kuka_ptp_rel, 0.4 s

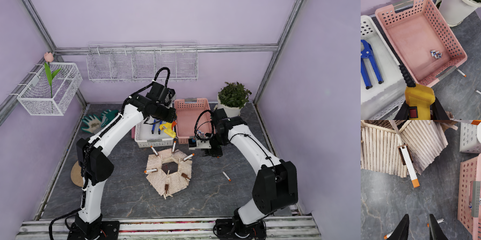R joints 15 89 74 -65 -21 -79, 281 -166 142, 7 40 -91, 99 7 11, 28. L joints -36 122 126 -58 6 -12, 434 -23 219, 43 -43 -80, -47 -86 21, 29. Camera -136 -53 874, 64 -1 -77, -2 -100 0

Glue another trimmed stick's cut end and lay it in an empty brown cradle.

R: PTP_REL {A1 -4.08, A2 -3.64, A3 -10.38, A4 11.60, A5 0.30, A6 13.05}
R: GRIP(27.9)
L: GRIP(0.0)
